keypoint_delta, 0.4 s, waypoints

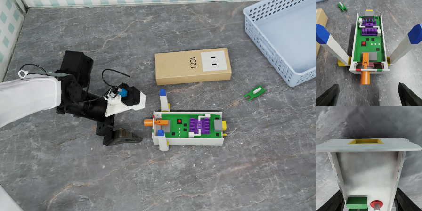R 457 683 170, -1 100 0, 89 1 -46, 72. L -110 649 308, 77 64 -3, -5 0 -100, 89. Camera 713, -8 88 47, 100 9 0

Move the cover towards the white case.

R471487522501501471500501533 L500500500500500495501500504
